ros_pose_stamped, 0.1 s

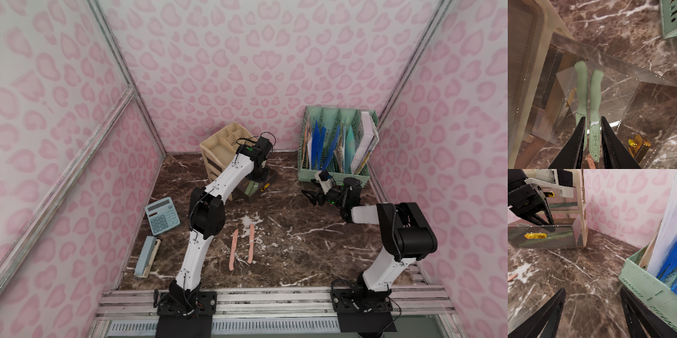R 414 -179 118, 65 71 -27, 73 -68 -2, 75. L 452 52 135, 31 -6 -95, -38 -92 -7, 24. Camera -119 63 884, 64 0 -77, -1 -100 -1
right_pose: {position: {x: 0.4142, y: -0.1790, z: 0.1176}, orientation: {x: -0.733, y: -0.313, z: -0.550, w: 0.248}}
right_gripper: {position: 0.0755}
left_pose: {position: {x: 0.4520, y: 0.0520, z: 0.1347}, orientation: {x: -0.967, y: 0.196, z: -0.161, w: 0.002}}
left_gripper: {position: 0.0235}

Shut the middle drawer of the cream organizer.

right_pose: {position: {x: 0.4142, y: -0.1789, z: 0.1177}, orientation: {x: -0.733, y: -0.313, z: -0.550, w: 0.249}}
right_gripper: {position: 0.0757}
left_pose: {position: {x: 0.4531, y: 0.0510, z: 0.1843}, orientation: {x: -0.956, y: 0.192, z: -0.223, w: -0.009}}
left_gripper: {position: 0.0234}
